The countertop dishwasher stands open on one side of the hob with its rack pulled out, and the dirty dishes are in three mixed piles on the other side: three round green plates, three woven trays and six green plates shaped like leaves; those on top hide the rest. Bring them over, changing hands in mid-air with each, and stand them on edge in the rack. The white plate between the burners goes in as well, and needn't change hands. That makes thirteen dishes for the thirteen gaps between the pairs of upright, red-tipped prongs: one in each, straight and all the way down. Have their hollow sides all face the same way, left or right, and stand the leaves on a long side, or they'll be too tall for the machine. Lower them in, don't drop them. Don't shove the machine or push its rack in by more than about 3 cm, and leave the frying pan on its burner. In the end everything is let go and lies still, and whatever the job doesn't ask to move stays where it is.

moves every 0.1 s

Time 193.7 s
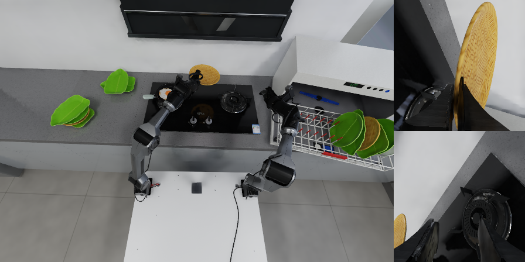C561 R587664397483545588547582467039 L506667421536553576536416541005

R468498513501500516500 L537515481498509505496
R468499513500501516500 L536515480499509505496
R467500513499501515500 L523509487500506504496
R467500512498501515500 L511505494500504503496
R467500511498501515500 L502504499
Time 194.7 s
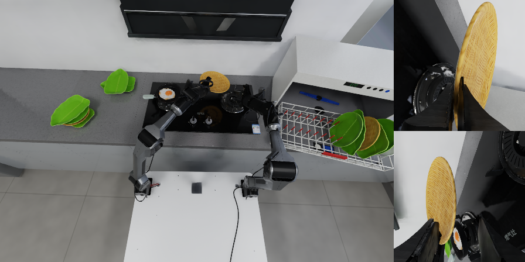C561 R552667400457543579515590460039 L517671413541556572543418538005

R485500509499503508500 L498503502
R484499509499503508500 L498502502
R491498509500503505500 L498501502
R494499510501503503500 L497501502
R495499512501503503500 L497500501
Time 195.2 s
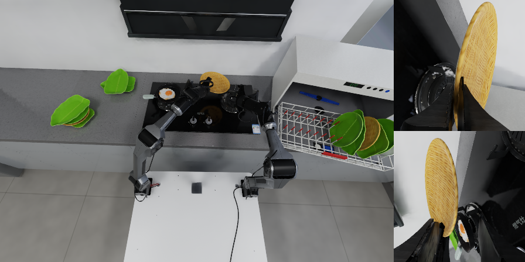C561 R545669400452543577508589456039 L517671413541556572544419538005

R496498512502504503500 L497500501
R497497512502504502500 L497500501
R499496511502504502500 L498500501
R500496511502503501500 L498500501
R500495511503503501500 L497500501
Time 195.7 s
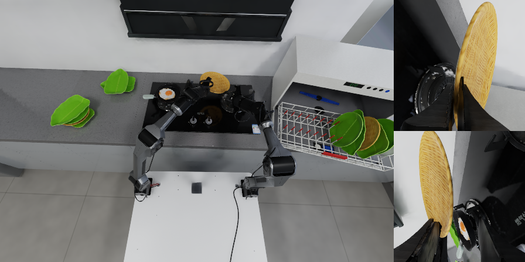C561 R541671401451543575506588453039 L517671413541556572544419538005

R499493512503503501500 L497499501
R502491511504504501500 L498500501
R505490510504504500500 L498500501
R507490509505504500500 L498500501
R507490509504504500500 L498500501
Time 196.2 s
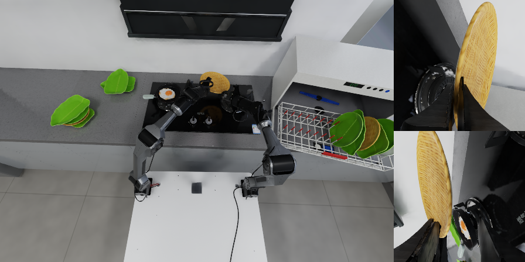C561 R539672402450543575504588452039 L517671413541556572544419538005

R507490509505504499500 L497499501
R507491509504504499500 L498500501
R508491509504504499500 L498500501
R508491509504503499500
R508491508505503498500
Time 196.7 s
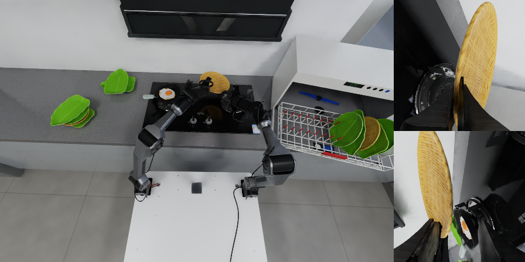C561 R539672402450543575503588452039 L517671414541556572544419538005

R507491508505503498500
R507491508505503498500
R507491508505503498500
R507491508505503498500
R507491508505503498500
R508491508505503498500
R508491508505503498500
R506492507504503499500
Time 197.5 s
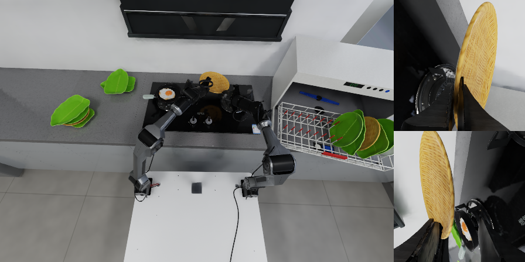C561 R539672403451542576504588453039 L517672414541557572544419539005

R505492506503503499500
R505492506503502500500
R506493506503502500500
R505493505503502499500
R504494505503502499500
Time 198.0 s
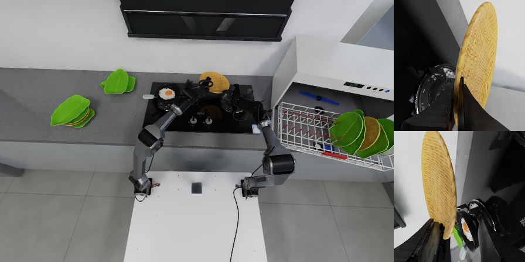C561 R539671403451542576504589454039 L517672414541557572544419539005

R504494505503502499500
R504497512503503500500
R504499519504504500500
R504499518504504500500
R502497516504503500500
R499496515504502499500
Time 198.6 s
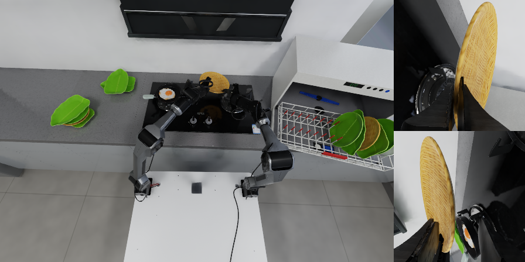C561 R539673407452541577502589454039 L517672414541557572544419539005

R500494512503501499500
R500494511503502499500
R500494510503502499500
R499495511503502499500
R500496511503502499500
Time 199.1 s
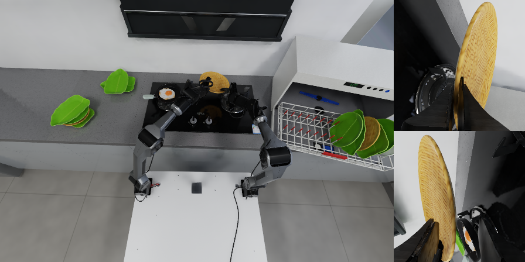C561 R537675410452541577502589454039 L517671414541557572544419539005

R500495511504502499500
R500494511504501499500
R501492509504501499500
R502491507504501499500
R503490505504502499500
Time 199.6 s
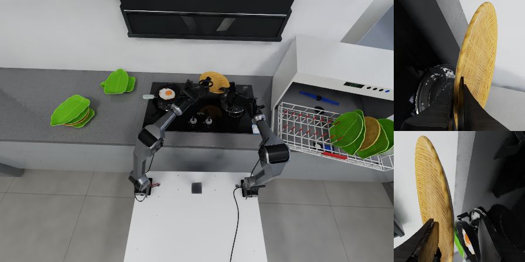C561 R536676413452541577502589454039 L517671414541557572544419539005

R503490504504502499461
R504490504504502499461
R504490503503501499475
R504491503503501499495
R504492502
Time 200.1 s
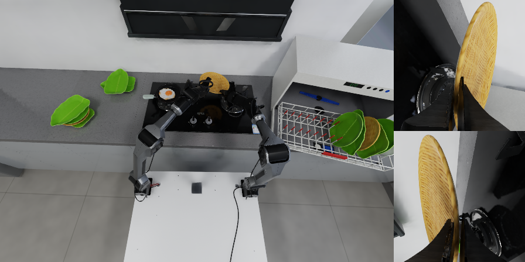C561 R536676413452541578503589455005 L517672414541557571545419539005

R503491502
R503492502
R503492502
R503492502
R503492502
R503491502
R502492502
R502493502
R502493502
R502493501
R502493501
R502493501
R502493501
R502493501
R502494501
R502494501
R502495501
R502495501
R502495501
R502496501
R502496500
R502497500
R501496500
R502496500
R502497500
R502497500
R502497500
R501497500
R502497500
R502497500 L500501499500500500532
R501497500 L500501499500500500532
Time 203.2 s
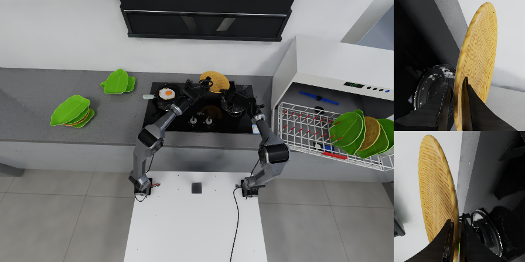C561 R536675413452540578503590456005 L517671414541556572543418539022

R502497500 L500501499500500501523
R502497500 L500502500
R501497500 L500503500
R502497500 L500503500
R502497500 L500503500
R501497500 L500503500
R501497500 L500503500
R502497500 L500503500
R502497500 L500502500
R502497500 L500502499
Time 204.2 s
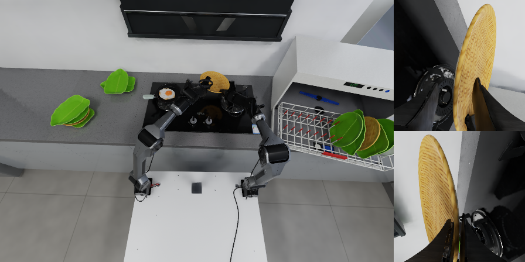C561 R536675413452540578503590456005 L517671414541556572543418539035

R501497500 L501502499
R501497500 L501502500
R501497500 L501502500
R502497500 L497497493
R502497500 L494492486
R515495495502499495496 L489487479
R528492489504498490496 L487483474
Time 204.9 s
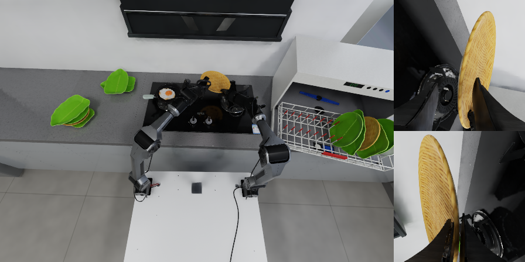C561 R539674413453540579504590457005 L513667410540556573544419538035

R536491483505496486496 L480483479500499499490
R537493478505495483496 L472485487499498499490
R535495476504495483496 L466490499499497499495
R535496476503496483496 L461495508499497499500
R535496476502496483496 L460499514499497499500
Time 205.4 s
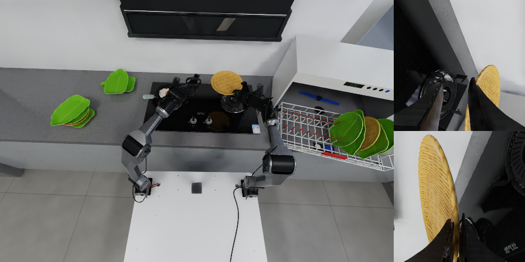C561 R554667405459543580524590465005 L500659407539554574541418539026

R535496476502497483496 L460501516499497499500
R534496476502498483496 L462501518500497499500
R533496476503498484496 L462501519500497498500
R533496476502499484496 L463502519500497498500
R533497477502499484496 L463503518500497497500
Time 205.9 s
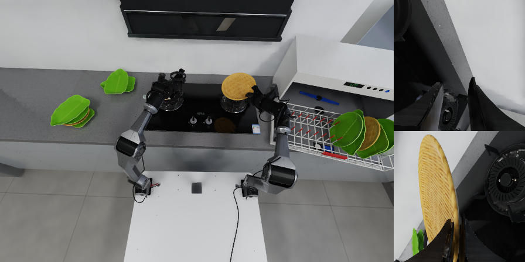C561 R568661394467547582546584470005 L482658414535554576539418541026

R533497477501500484496 L463503518501496497500
R534495478501501483496 L463504518501496497500
R534494478501502483496 L462505518501496497500
R534492479501502483496 L461506517501496497500
R534492480501503483496 L461507517501496497500
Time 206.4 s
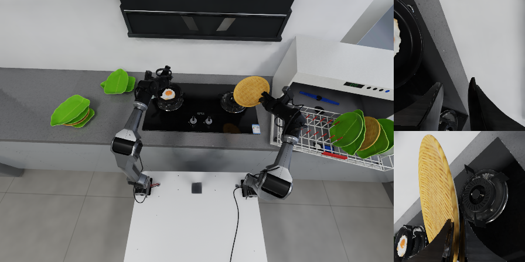C561 R582656382481551584565571472005 L465659420530553579536417542026

R534492480501503483496 L461507516501495496500
R535492481500504483496 L461508516501495496500
R536492481500505482496 L461510515501495496500
R538492482499505482496 L461511515501495496500
R539492483499506482496 L460513514500495495500
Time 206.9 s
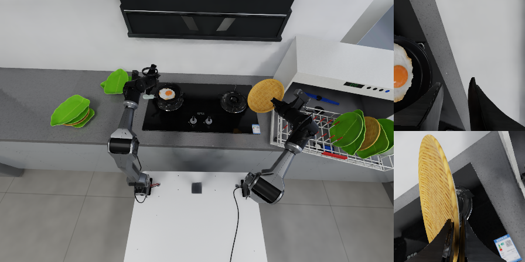C561 R595650370500553585580551469005 L447660425525551582532416543026

R540491485498506482496 L460515514500495495500
R542491486498507482496 L460518514499494495500
R543491487497507483496 L460521514499494495500
R545492488497507483496 L459523513499494494500
R546492489497508484496 L459524512499494494500
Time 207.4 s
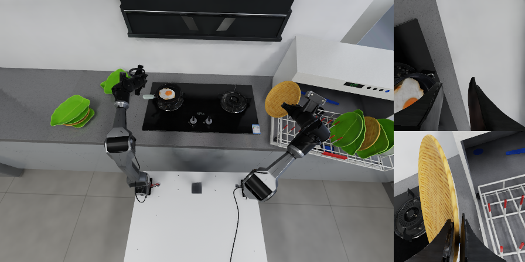C561 R609643361521553582588526461005 L430663427519550584527415544026

R548493490497508484496 L459524511499494494500
R550493491496508485496 L459525509499494493500
R553494492496508486496 L459525508499494493500
R555496493495508487496 L460526507499493493500
R557498494495508488496 L460527506499493493500
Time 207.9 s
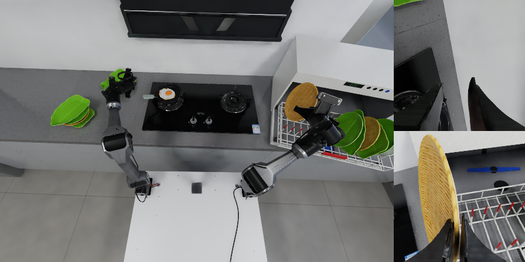C561 R623638353540550577588502452005 L412670429513550586522414546026

R558498494496508489496 L460528505498493492500
R559498494496508489496 L461529503498493492500
R561498493497508489496 L462530502498493491500
R561498493497508489496 L463531501499494491500
R561499492497508490496 L463532500499494491500
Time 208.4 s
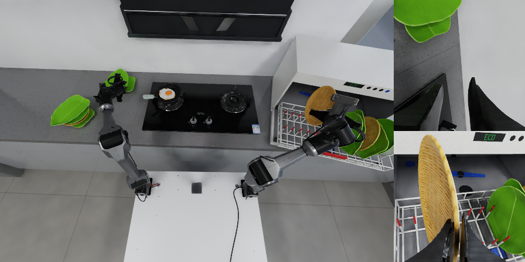C561 R640635348553548569583484447005 L396678429507551586515414549026

R561500492498508491496 L464532500499493491500
R561502491498508492496 L465533499499493491500
R561503491498508492496 L467534498499493490500
R559504490498508492496 L469536498498494490500
R556504491499507493496 L472535499498495490500
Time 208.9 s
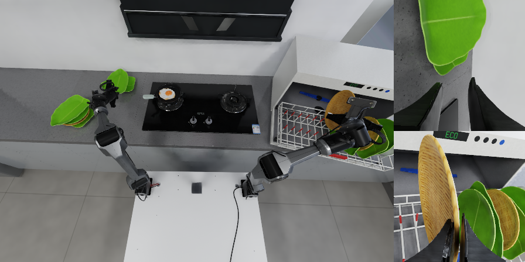C561 R659636343563546562577471443005 L380689427500552585507415552026

R544503493500506494496 L482528500499496491500
R539503494501505495496 L488525503500497491500
R535503495501504496496 L492523505500498491500
R534502496502504497496 L494523506500498491500
R530502497503504497496 L495520506500499492500
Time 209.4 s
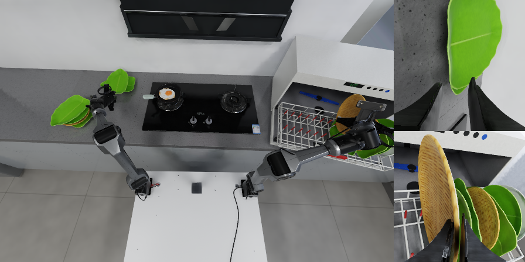C561 R669638340567546559574466442005 L373698427498555584502416555026

R527501498503504497496 L497515506501499492500
R521499499503504498496 L500509505502500493500
R515501501503503499496 L502504504502500493500
R511504502503502501496 L504501504502500493500
R510507503503501502496 L504501503502500493500
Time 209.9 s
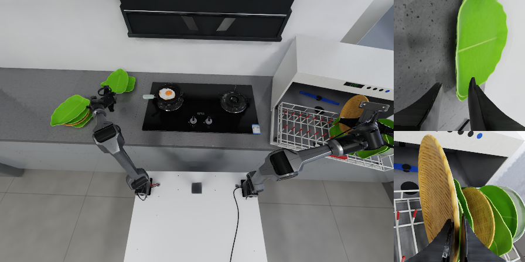C561 R672638340568545558573465442005 L372700428497555584501416555026

R509510504502501503496 L504501503502500493500
R508510504502501503496 L504501503502500493500
R508509504502501503496 L505502503502501493500
R509509503503501502496 L505502503501501494500
R509508503503502502496 L505502502501501495500
R509507503503502502496 L505501502501501495500
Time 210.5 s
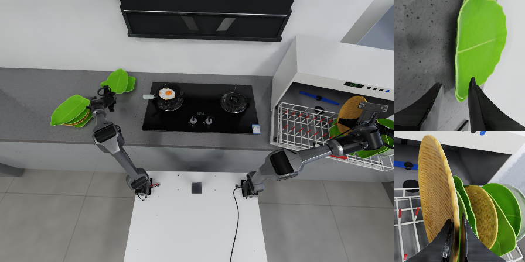C561 R672639340567547558574465443005 L372701428497554584500416554026

R509505503503502501496 L505501502501502495500
R509504502503502501496 L505501502501502495500
R510504502503502501496 L505501502501502495500
R509504503503502501496 L506502502501502495500
R509504503503502501496 L506502502501502495500
R509504503503502501496 L505501502500501496500
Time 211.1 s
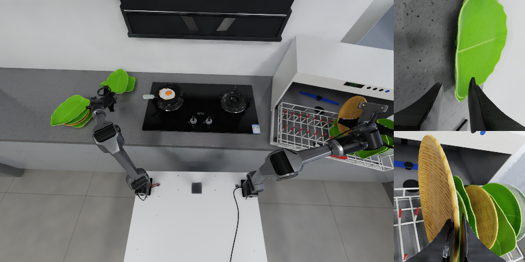C561 R672639340567547558574466443005 L372701428498554584499416554026

R510504502503502501496 L505501501500501497500
R510504502503502501496 L505501501500501497500
R509504502503502501496 L505501501500501497500
R509504503503502501496 L505501501501501497500
R509504503503502501496 L505501501501501497500
R512510504502502501496 L502503510501500498500
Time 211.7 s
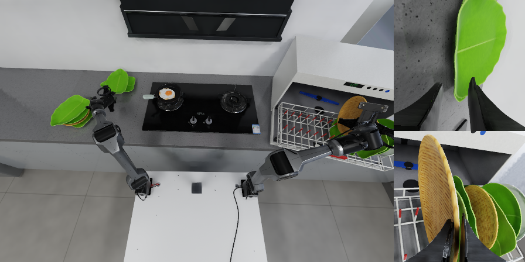C561 R672640340567547558574466443005 L372700429498554584499416554026

R515516504501502502496 L499506518501499499500
R518521504500503502496 L500508520
R520524504499503501496 L502509519
R519526505499503503496 L505508517
R517526505499503504496 L505506516
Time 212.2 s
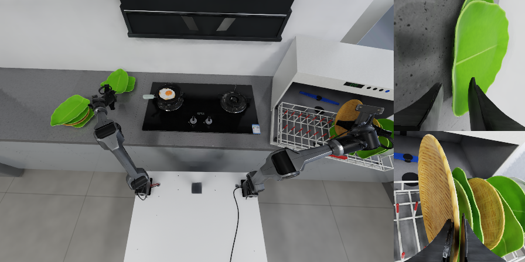C561 R674646341565551557575466444005 L369704435496554584498416554026

R516526505499503505496 L504505515
R515527505500503506496 L504505515
R516530505499503506496 L505502511
R516532505499503506496 L505500507
R516534506498503506496 L506497504
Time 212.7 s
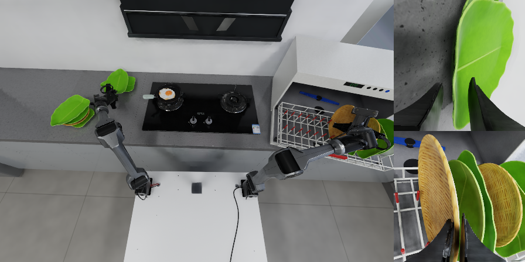C561 R677657342561558554578470445005 L369707438496554584498416554026

R516534506498503506496 L505496503
R516534505498502506496 L505497503
R517533505499502507496 L505496503
R513524504500502505496 L505496503501500499474
R510514503500502502496 L505496503501500499474
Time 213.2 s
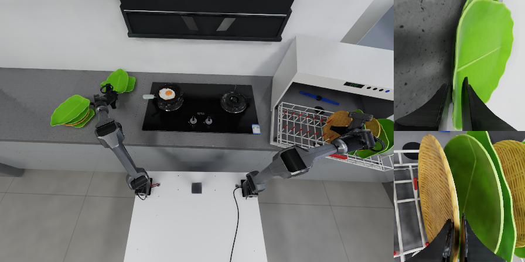C561 R680667343556565552580474446005 L369707438496554584498416554008

R506506502 L505496503501500499488
R506506502 L506496503
R506506502 L506496503
R506506502 L506496503
R506506502 L505495503
R506506502 L505494503
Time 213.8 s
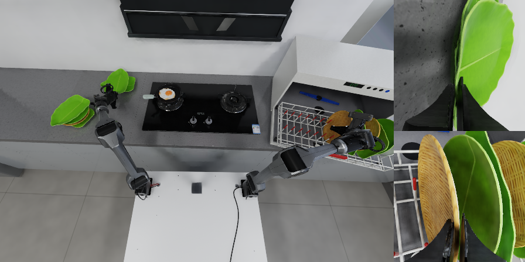C561 R681667343556565552580474446005 L369707438496554584498416554004

R505506501 L507487499502500499497
R503506501 L508480494503501499497
R502506501 L510472490504501499497
R502506501 L510467488505501500497
R502506501 L510466489505501500497
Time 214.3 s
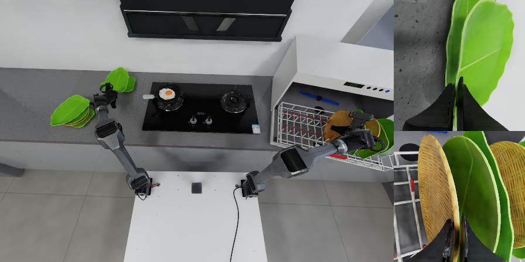C561 R681667343557564551579474445005 L372701436496553585498415553004

R502506501 L507475492504501500497
R502506501 L506479493503501499497
R502506501 L505482493
R502505501 L504482492
R502505501 L504483492503500499497
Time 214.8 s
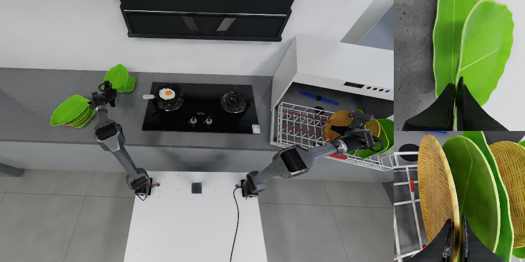C561 R681667343557564551579474444005 L373696434497551586499414551004

R502505501 L503484492503499499497
R502505501 L503485493
R502505501 L502484493
R502505501 L501485495
R502505501 L501488496
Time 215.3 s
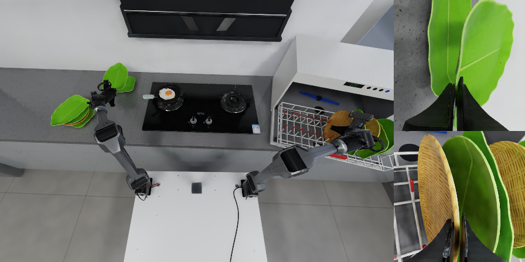C561 R681667343557564551579474444005 L374692433497550587499413550004

R502505501 L500491496
R502505501 L500492497
R502505501 L500492497
R502505501 L501492497
R502505501 L501492497
R502505501 L501492497
R502505501 L501493497
R502505501 L501493497
R502505501 L500494498
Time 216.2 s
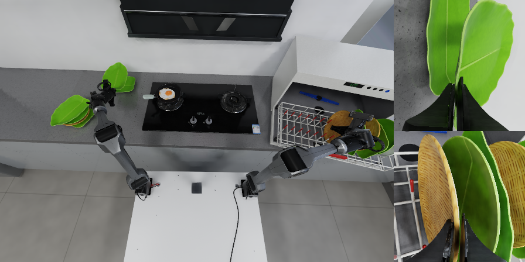C561 R681667343557564551579474444005 L374691432496550587499413550004

R502505501 L500496499
R502505501 L500496499
R502505501 L501496499
R502505501 L501496499
R502505501 L500496499
R502505501 L500496499
R502505501 L500496499
R502505501 L501496499
R502505501 L501496499
R502505501 L500496499
R502505501500500501526 L511488493500502498497
R502505501500500501526 L522480487500504497497
R502504499500500501518 L532475484499505497497
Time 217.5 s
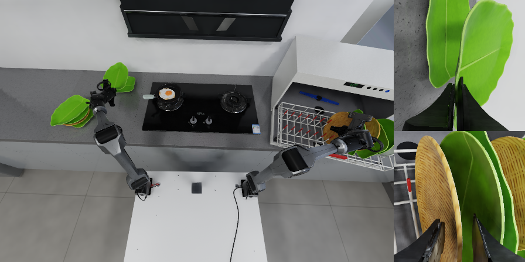C561 R683670344557565551579475444028 L377688430499550587499413550004

R500496497 L538474484498506497497
R493487492 L540477486497506497497
R487481489 L543481488497507497497
R480474483 L544484490497507497497
R474468479 L543486491497506498497
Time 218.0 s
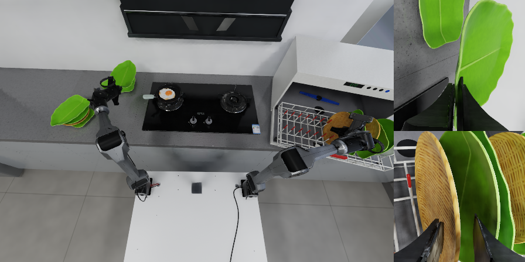C561 R681668341557565550579475443029 L392678424507553584502415553004

R467466486502499501511 L543488493496506498497
R462467495504499502511 L543489494496506498497
R458473507506500505506 L543490496497505497497
R457479515507500507500 L543489497497505498497
R456487522508500510500 L543488499498505498497
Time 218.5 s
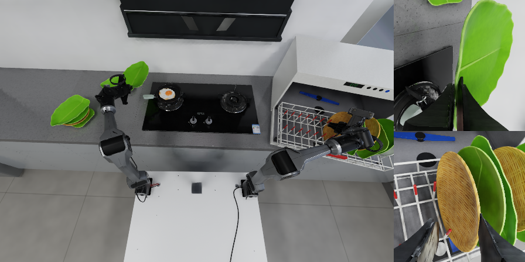C561 R668658343555563554579482441040 L410673420516558580506419558004

R458494523507500511500 L542488500498505498497
R459498524507500512500 L542488501499505498497
R461500524506499512500 L542488502500505499497
R461501523506499512500 L542488503500505499497
R461502522505499512500 L542488503500505499497
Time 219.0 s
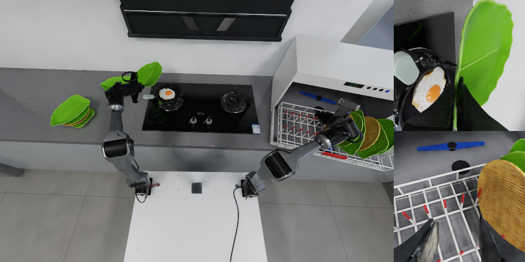C561 R654657355546564561580500440040 L429669417524561576510421561004

R461503522505500513500 L542489503500504499497
R462504522505500513500 L542490503500504499497
R462505521504500513500 L542490504500504499497
R463505520504499512500 L542490504501504499497
R464504520504499511500 L543491504501504499497
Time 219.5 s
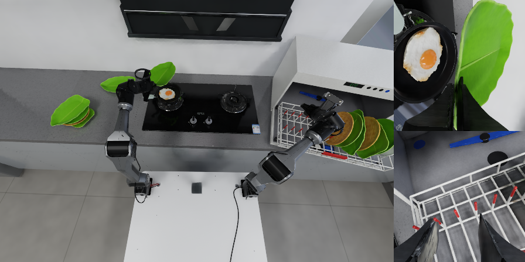C561 R639660366534566567579519441040 L447665415530563572515423562004

R464504519504499511500 L543493505501504499497
R464504518503500511500 L543495505501504499497
R464504517503500511500 L543497506500504499497
R464504516503500511500 L543500506500504499497
R463504516503499511500 L543501505500504499497
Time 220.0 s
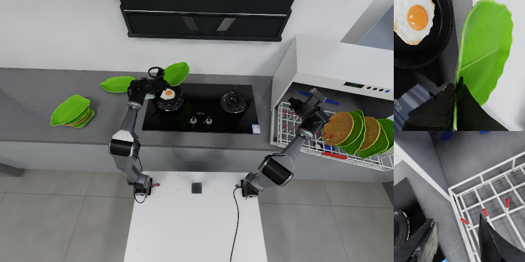C561 R623663376522567571575535444040 L465662413536564568519424562004

R463503515502499511500 L544501504501503499497
R463503514502499511500 L544501504501503499497
R463503512502499511500 L544501503501503499497
R462503511502499511500 L544501503501503499497
R462503511501499510500 L544502501501503500497
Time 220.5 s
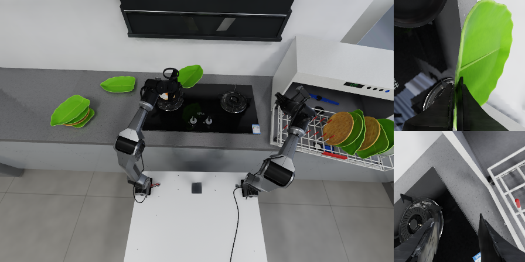C561 R607665384510567574568550446040 L483662409541565564522425562004

R461502510501499510500 L544502501501502500497
R462502508501499510500 L544503499502502500497
R462501507501499510500 L544504499502502500497
R462500506501499510500 L544505497
R462500506501499510500 L544505497502502500497
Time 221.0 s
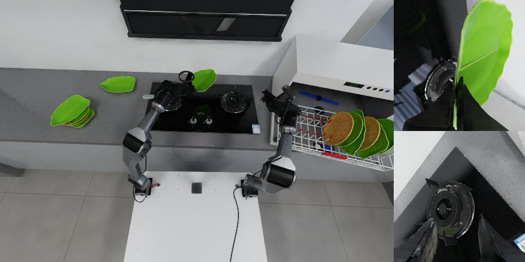C561 R589667389497566575560561448040 L500664404544567561524426563004

R462499504501498510500 L544506496
R461499503501498510500 L543506495503501501497
R461497502501498510500 L543508493503500502497
R460496502501498510500 L542509493503500502497
R461495501502498510500 L529510496502500501497
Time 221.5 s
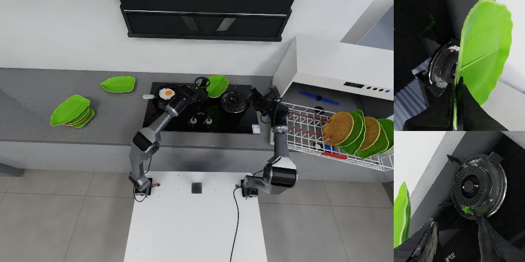C561 R571668392484563576550571451040 L517669397544569558527429565004

R461495500502498510500 L517510499501500500497
R462494499502498510500 L508506503
R461493498502498510500 L504503506
R475493498502499506500 L503502507503499501497
R479492498502499505500 L503501508504499501497
